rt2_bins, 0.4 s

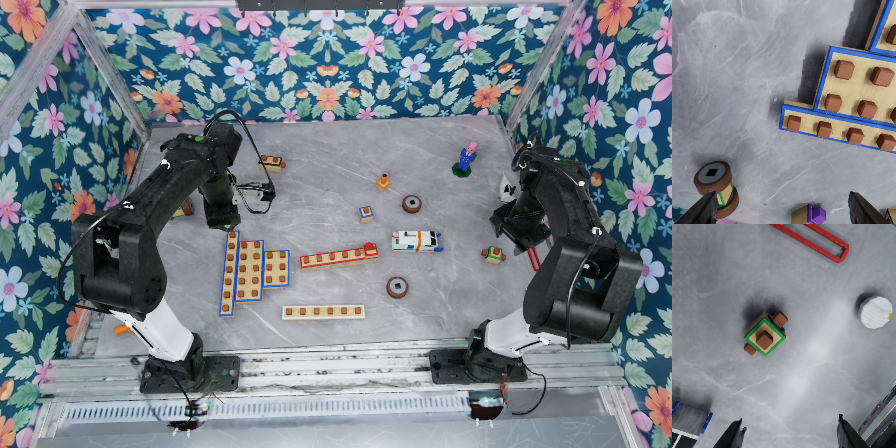R 241 -397 133, -2 -11 -99, -89 -45 6, 55. L 328 242 141, 12 8 -99, -98 -17 -13, 72. Camera -148 10 877, 51 -2 -86, -3 -100 1

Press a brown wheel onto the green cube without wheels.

0 134 129 119 121 125 93 113 116 88 124 114 127 122 62
